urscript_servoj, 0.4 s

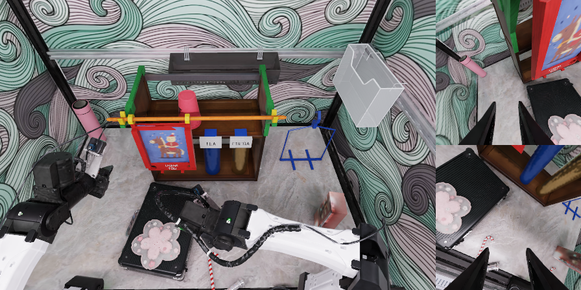R joints 71 83 73 -64 28 32, 174 -48 204, 54 6 -84, 49 -84 25, 59. L joints -8 50 58 -39 -1 19, 287 267 310, 86 -9 -51, -28 -91 -30, 36. Camera -127 -54 880, 65 0 -76, -1 -100 -1
servoj([1.2406, 1.4547, 1.2791, -1.1247, 0.4947, 0.5510]) # right
rq_move(102) # right
servoj([-0.1360, 0.8732, 1.0120, -0.6778, -0.0165, 0.3393]) # left
rq_move(162) # left

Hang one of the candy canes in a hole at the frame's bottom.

servoj([1.2987, 1.5867, 1.0445, -0.8664, 0.2276, 1.1002]) # right
rq_move(100) # right
servoj([0.2886, 1.1214, 1.2222, -0.8688, 0.2557, 0.6103]) # left
rq_move(163) # left
